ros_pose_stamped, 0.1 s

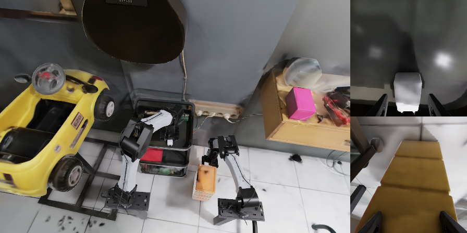R 329 -174 -374, -37 21 -91, -12 -98 -17, 74. L 334 95 26, 0 0 -100, 10 -100 0, 54. Camera -163 36 992, 56 4 -83, 8 -100 1
right_pose: {position: {x: 0.3291, y: -0.1739, z: -0.3736}, orientation: {x: -0.975, y: 0.044, z: 0.193, w: 0.096}}
right_gripper: {position: 0.0744}
left_pose: {position: {x: 0.3344, y: 0.0950, z: 0.0263}, orientation: {x: 0.999, y: 0.050, z: -0.001, w: 0.002}}
left_gripper: {position: 0.0541}

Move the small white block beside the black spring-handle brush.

right_pose: {position: {x: 0.3068, y: -0.1754, z: -0.3767}, orientation: {x: -0.968, y: 0.071, z: 0.220, w: 0.103}}
right_gripper: {position: 0.0736}
left_pose: {position: {x: 0.3342, y: 0.0961, z: 0.0211}, orientation: {x: 0.999, y: 0.051, z: -0.004, w: 0.000}}
left_gripper: {position: 0.0542}
